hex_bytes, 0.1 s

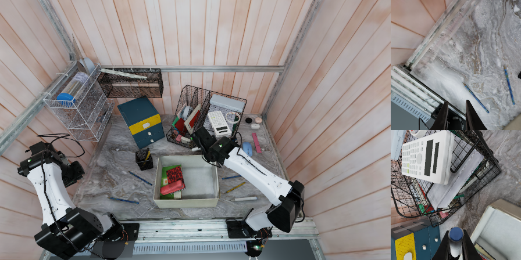R 71 640 431, 8 73 68, 33 63 -71, 16. L -513 683 287, -16 97 20, 76 -1 65, 22. Camera 886, 0 77 63, 100 0 0

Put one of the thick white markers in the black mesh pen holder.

72B72C8008857DD6F2FFF800800800800800800C57
